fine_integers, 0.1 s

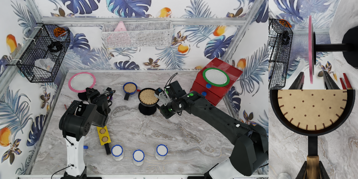R 321 -105 142, 34 27 -90, 61 -79 0, 20. L 473 324 120, 76 64 -2, -3 0 -100, 37. Camera -116 58 874, 62 -1 -78, -1 -100 1
32149,-10452,14225,-27722,-9434,-6266,2003,47255,32386,12014,-14689,7023,-6586,3704

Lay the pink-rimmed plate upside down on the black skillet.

32158,-10446,13805,-27809,-9325,-6100,0,47742,32200,12503,-14714,6872,-6909,3666
